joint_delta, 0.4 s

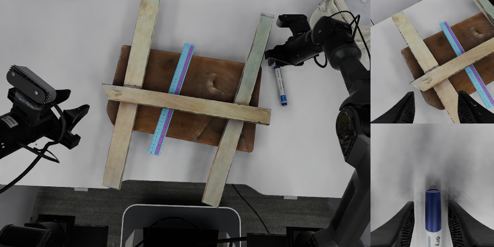R joints 1 135 -98 17 53 -18, 479 -249 21, 12 25 -96, 16 -96 -23, 31. L joints -5 57 -50 -28 49 43, 264 204 281, 57 -41 -71, -58 -81 0, 41. Camera 102 -9 859, 22 1 -98, 4 -100 0

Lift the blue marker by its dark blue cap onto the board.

R501492495497516507469 L500500500500500500499
